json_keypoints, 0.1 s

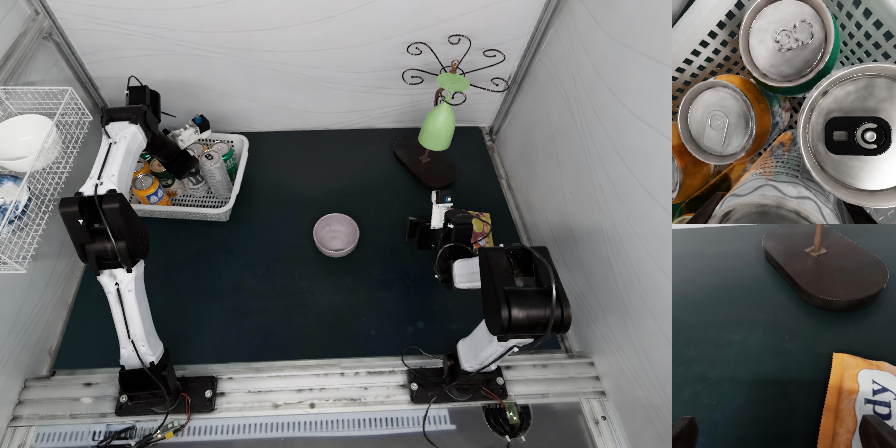R 383 -296 60, 87 8 -49, 4 -100 -8, 89. L 527 311 140, 37 -16 -92, -73 -66 -18, 61. Camera -151 -40 892, 54 -2 -84, -4 -100 0
{"right": {"points": [279.2, -305.2, 118.8, 380.9, -242.0, 64.0, 385.8, -350.2, 55.8]}, "left": {"points": [483.3, 329.3, 249.8, 497.4, 283.8, 132.4, 556.9, 337.4, 147.0]}}

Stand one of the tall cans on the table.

{"right": {"points": [279.2, -305.2, 118.9, 381.0, -242.0, 64.1, 385.8, -350.1, 55.9]}, "left": {"points": [456.0, 321.1, 321.4, 481.0, 280.8, 207.0, 525.5, 320.6, 218.9]}}
